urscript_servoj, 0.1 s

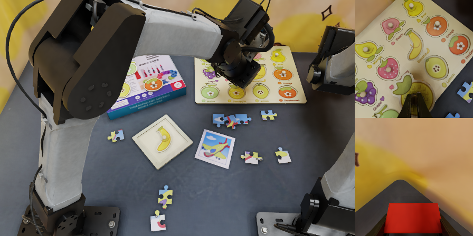R joints -13 117 48 36 31 19, 440 -426 40, 60 -65 -47, -74 -67 -1, 59. L joints -46 120 86 -22 -1 -1, 368 -136 70, 41 -39 -83, -71 -71 -1, 9. Camera -84 0 564, 54 5 -84, 4 -100 -3
servoj([-0.2190, 2.0447, 0.8462, 0.6277, 0.5361, 0.3307]) # right
rq_move(93) # right
servoj([-0.7989, 2.0962, 1.5012, -0.3773, -0.0157, -0.0095]) # left
rq_move(229) # left

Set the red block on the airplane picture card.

servoj([-0.0940, 1.8260, 0.5873, 0.7017, 0.5458, 0.3292]) # right
rq_move(105) # right
servoj([-0.7399, 2.0068, 1.4610, -0.4022, 0.0269, 0.0370]) # left
rq_move(241) # left
